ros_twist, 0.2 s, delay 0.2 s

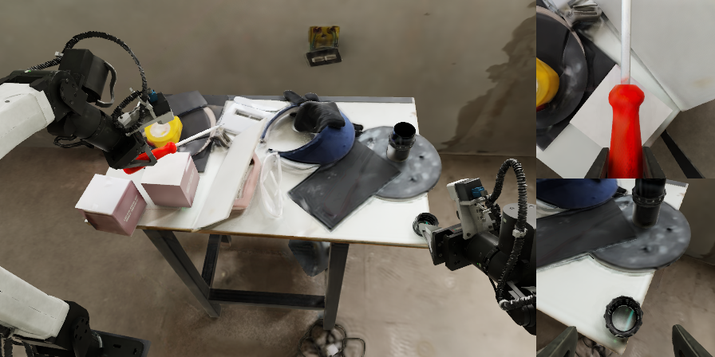R 317 -245 72, 74 40 -55, 47 -88 0, 74. L 343 320 152, 28 -29 -92, -74 -67 -1, 25. Camera -58 -43 710, 55 17 -82, 18 -98 -9

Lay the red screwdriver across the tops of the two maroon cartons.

right_twist: {linear: {x: 0.000, y: 0.000, z: 0.000}, angular: {x: 0.00, y: 0.00, z: 0.00}}
right_gripper: {position: 0.074}
left_twist: {linear: {x: -0.008, y: 0.047, z: -0.012}, angular: {x: 0.02, y: -0.01, z: -0.08}}
left_gripper: {position: 0.015}
